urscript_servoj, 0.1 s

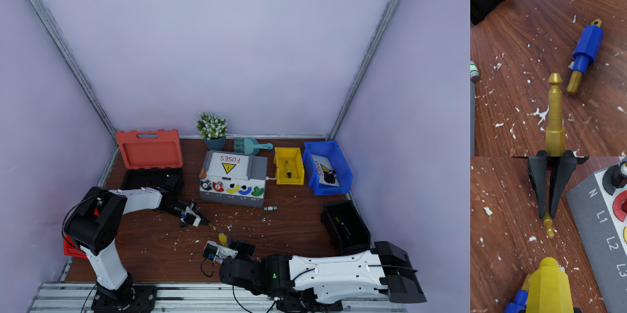R joints 87 62 37 -23 42 -5, 126 -39 148, 69 45 -56, 72 -42 55, 26. L joints -22 106 53 -25 64 106, 236 49 67, -25 -87 -43, -79 43 -43, 10. Camera -117 -69 877, 64 1 -77, 0 -100 -1
servoj([1.5214, 1.0870, 0.6468, -0.4040, 0.7294, -0.0860]) # right
rq_move(182) # right
servoj([-0.3785, 1.8537, 0.9181, -0.4438, 1.1191, 1.8422]) # left
rq_move(226) # left

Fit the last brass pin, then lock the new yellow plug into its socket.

servoj([1.5196, 1.0902, 0.6548, -0.4063, 0.7073, -0.0865]) # right
rq_move(214) # right
servoj([-0.4025, 1.8206, 0.8890, -0.3538, 1.1980, 1.8415]) # left
rq_move(255) # left
